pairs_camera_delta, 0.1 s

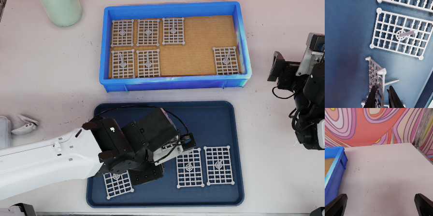R 337 -127 729, 13 -74 66, 99 12 -6, 96. L -23 124 680, 25 26 93, 25 91 -33, 20. Camera 725, -3 -41 -91

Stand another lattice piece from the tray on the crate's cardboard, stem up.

R: position x=+0 y=+0 z=+0 | L: position x=+2 y=-1 z=+4 rotation rx=-0.5 ry=+0.0 rz=+0.0 grip=-8
